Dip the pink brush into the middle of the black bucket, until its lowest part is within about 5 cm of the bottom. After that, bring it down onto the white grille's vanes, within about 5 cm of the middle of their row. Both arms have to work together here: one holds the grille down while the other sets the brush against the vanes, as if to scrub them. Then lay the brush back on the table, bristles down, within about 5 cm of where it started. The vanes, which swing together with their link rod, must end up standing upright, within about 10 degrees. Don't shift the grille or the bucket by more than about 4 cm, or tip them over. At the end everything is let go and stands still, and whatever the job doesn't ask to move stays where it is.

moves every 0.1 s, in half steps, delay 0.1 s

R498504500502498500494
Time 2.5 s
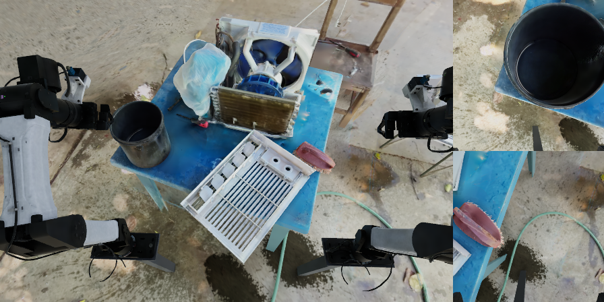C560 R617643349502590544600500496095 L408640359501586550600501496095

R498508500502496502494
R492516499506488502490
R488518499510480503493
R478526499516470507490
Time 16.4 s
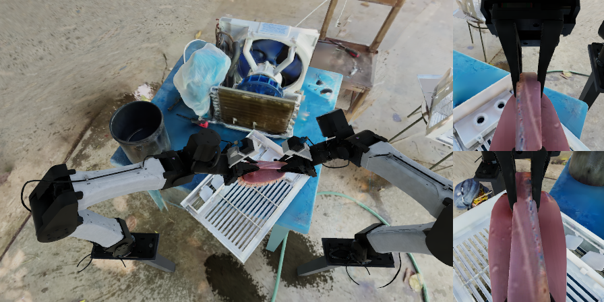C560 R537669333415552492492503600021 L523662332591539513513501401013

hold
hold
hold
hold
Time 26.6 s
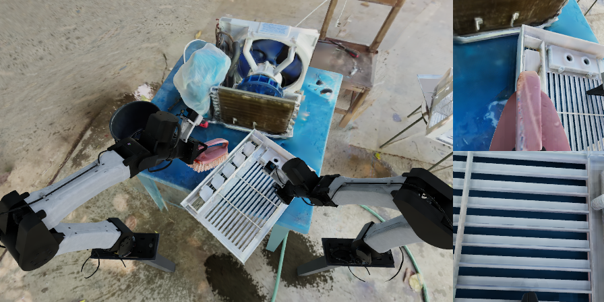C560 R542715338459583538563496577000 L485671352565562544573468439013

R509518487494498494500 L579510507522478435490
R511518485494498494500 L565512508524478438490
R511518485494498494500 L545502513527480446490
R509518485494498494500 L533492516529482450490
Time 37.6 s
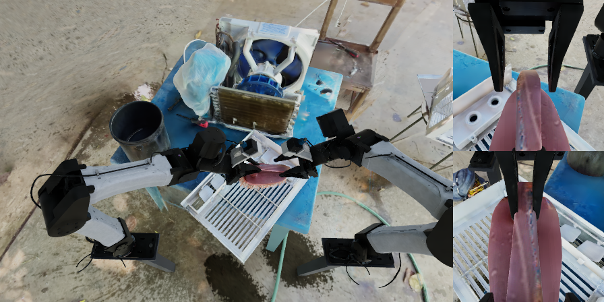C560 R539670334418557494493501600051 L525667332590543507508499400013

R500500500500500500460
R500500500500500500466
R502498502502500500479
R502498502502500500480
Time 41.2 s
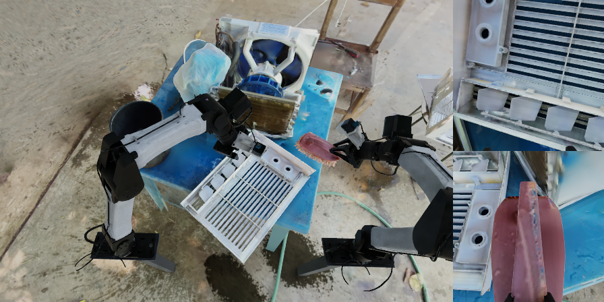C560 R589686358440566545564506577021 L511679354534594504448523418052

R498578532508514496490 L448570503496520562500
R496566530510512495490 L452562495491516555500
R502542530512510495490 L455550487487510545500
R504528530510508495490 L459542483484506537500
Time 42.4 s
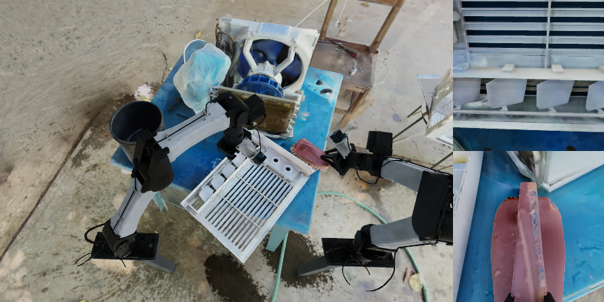C560 R588702362444564552569502572021 L506690357504600502434504425052

R504514500496502496490 L489512491495500508500
R504514498 L496500496
R504514498 L498496498
R504514498 L502496502
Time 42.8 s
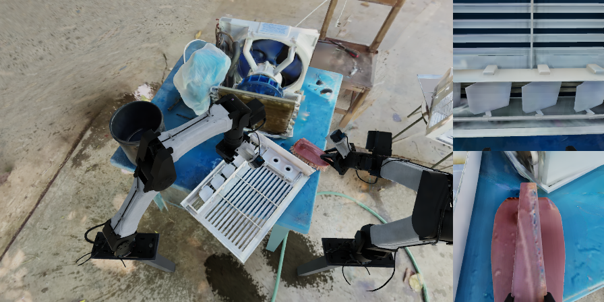C560 R588702362444564552569502572021 L504692356499600499434498425052

R504514496
R504514496
R504514496
R504514496496502496490
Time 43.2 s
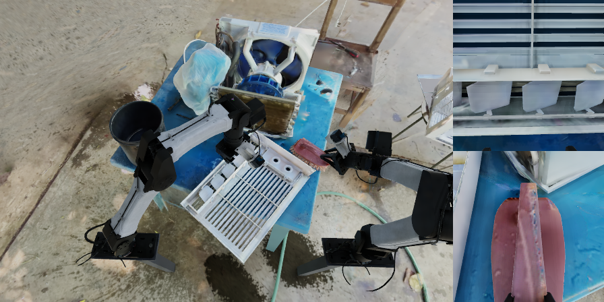C560 R588702362444564552569502572021 L505692356499600499434498425052

R504514496496502496490
R504514496496502496532
R504514496496502496532
R504514496496502496526
R502504498
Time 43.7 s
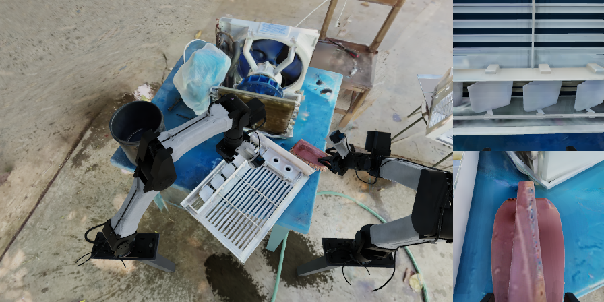C560 R588704362445566551570502572050 L505691356499600499434499425052

hold
R500496500
R500496500
R500496500
R500496500
R502492496 L500508500
R504490494 L500516498
R511480487 L498538496
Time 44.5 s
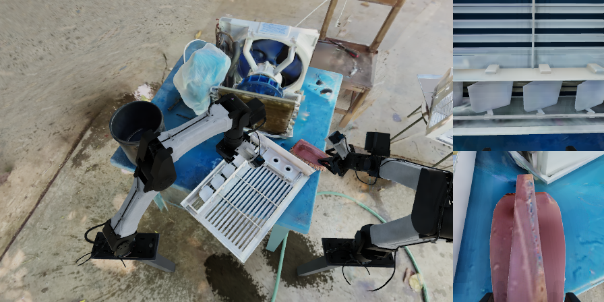C560 R588705362446567551570502571051 L505692356499600499434499425052

R519470483 L496558492
R530450472 L500564494
R536436464 L508556500505500492500
R537418456502496504500 L514544505509500487500
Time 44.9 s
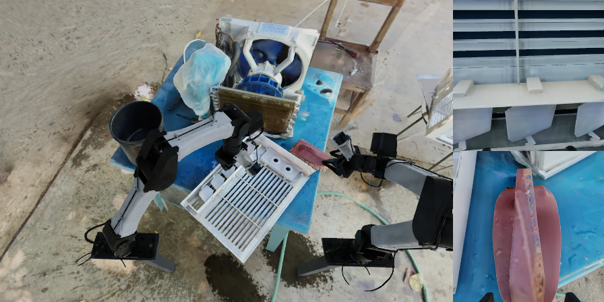C560 R591702359447568551571502571051 L502702354494600495434493425052

R537408452500494504500 L516536505509500487500
R529414448498492506500 L516524507509500487500
R521424447494490506500 L517516509509498487500
R507448453495490508500 L512510507507498490500
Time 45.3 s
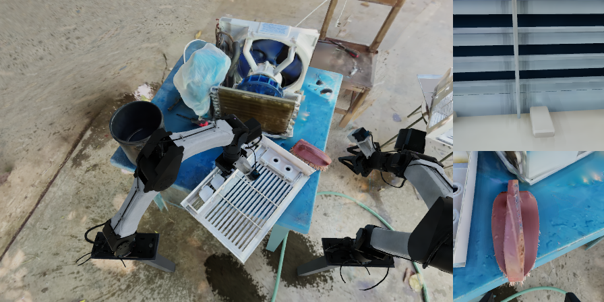C560 R601688354449567555572498569051 L502713354495600496434494425052

R498462462495490508500 L512504505505498492500
R490476473497492508500 L510496503506500494500
R491480485500494508500 L508494503506500494500
R494480492502496506500 L508494503504500494500
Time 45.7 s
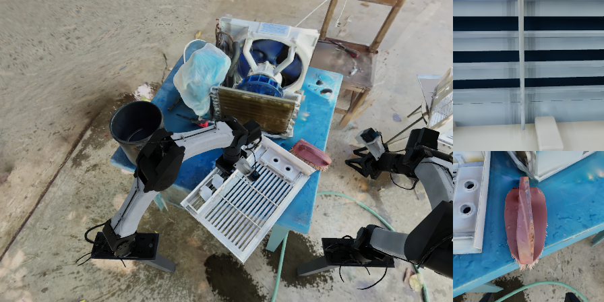C560 R602684349447568551570502571051 L503715354497600497434496425052

R496478498504498506500 L508494501504500494500
R496478500504498504500 L506494502504500494500
R496478502504498504500 L506494502504500494500
R498482502504498504500 L506494502504500494500
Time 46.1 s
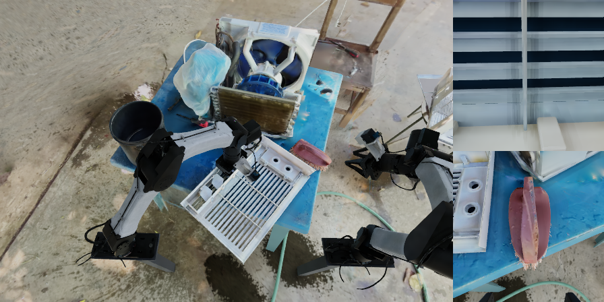C560 R602684349446568550570503571051 L503715354497600498434496425052

R498488500 L506494502
R498496498 L506494502
L506494502
L504494500
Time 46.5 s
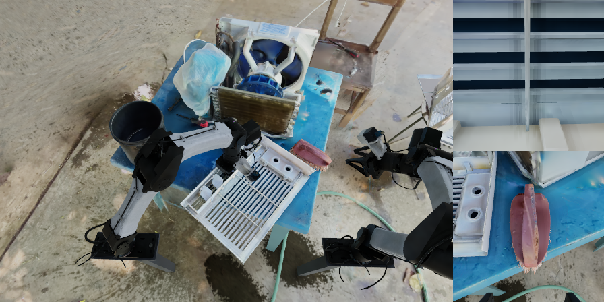C560 R602681349444566551569503572051 L503715354499600499434498425052

L502494500
L500494498
L498494498
L498494498
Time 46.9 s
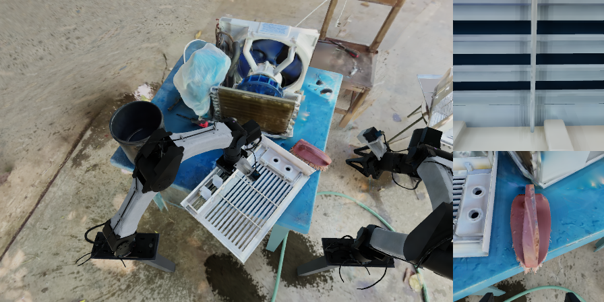C560 R602681349444566551569503572051 L504715355500600500434500425052

L498494498
L498496496
L496498496
L496500496
L496500498
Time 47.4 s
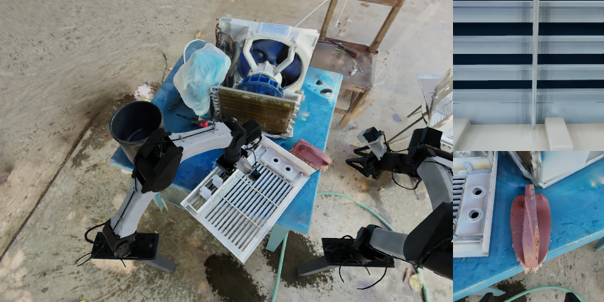C560 R602681349444566551569503572051 L504714355501600500434500425052

L496502496
L496502496
L496502498
L496502498
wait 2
L498502498500500502489
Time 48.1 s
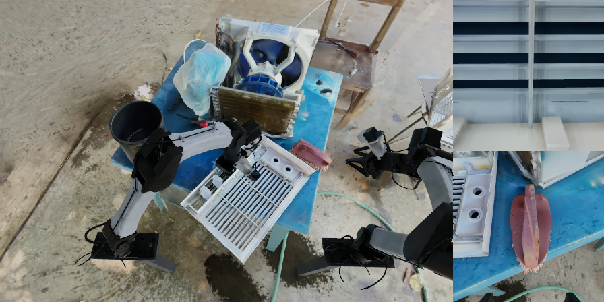C560 R602681349444566551569503572051 L504714354500600499434499425052

L498500496500500502489
L494500492500500502483
L491500491500500500488
L489500491502500500483
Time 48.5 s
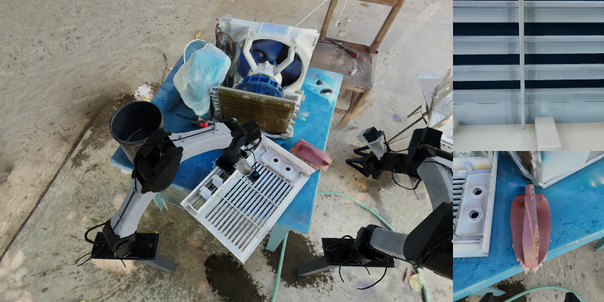C560 R602681349444566551569503572051 L503714354499600498434498425036

L494496492504500498489
L500494498504500496484
L500496498504500496489
L500498500502500498486
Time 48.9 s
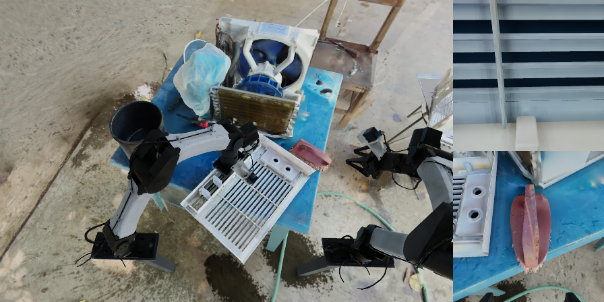C560 R602681349444566551569503572051 L501714351498600498434498425011

L502500500502500498492
hold
hold
hold
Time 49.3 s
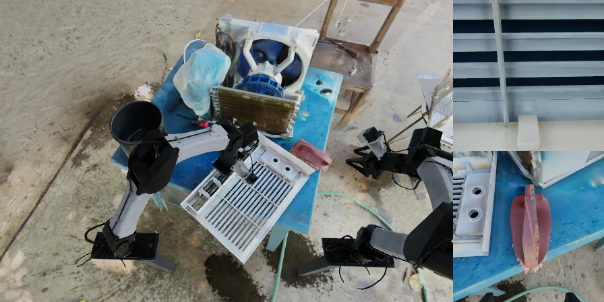C560 R602681349444566551569503572051 L501714351499600499434499425003

hold
hold
L502500500500500500536
L502500500500500500536
L500500500500500500524
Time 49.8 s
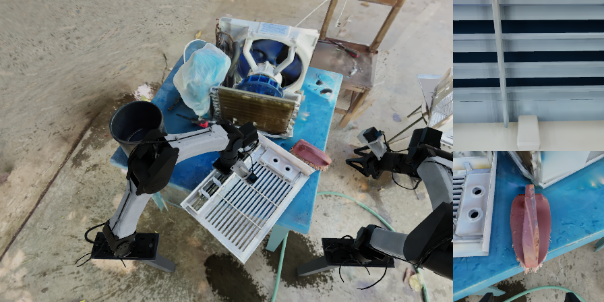C560 R602681349444566551569503572051 L501714351499600499434499425025

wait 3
L500494502
L500488502
L500470502
L502452504
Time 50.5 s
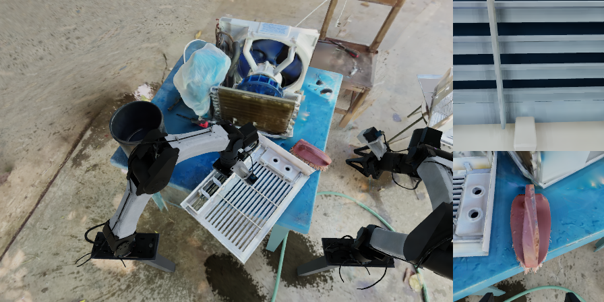C560 R602681349444566551569503572051 L501714351499600499434498425037

L506424508
L506406508
L502404504
L496410498
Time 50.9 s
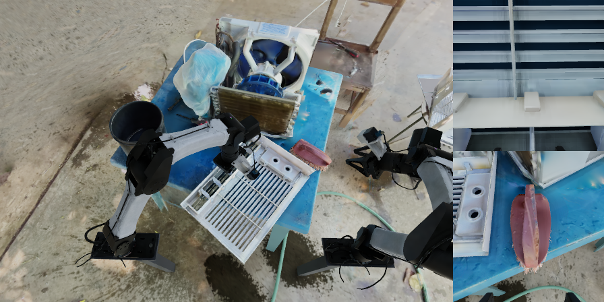C560 R602681349444566551569503572051 L502704352500600500434500425037

L492434495
L490452495
L490474495
L494486498
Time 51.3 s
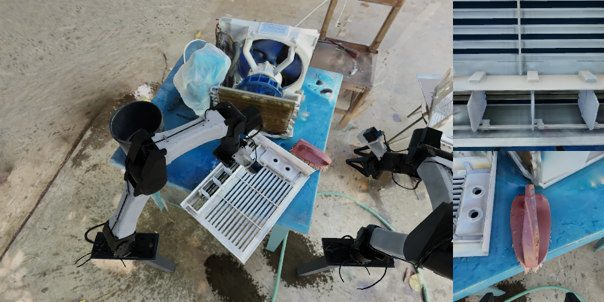C560 R602681349444566551569503572051 L502694352500600500434500425037

L498492500
L502494502
L504494504
L504494506
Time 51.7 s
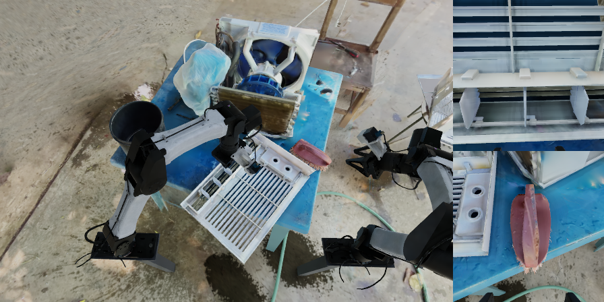C560 R602681349444566551569503572051 L501693351499600498434498425037

L504494506
L502498504
hold
hold
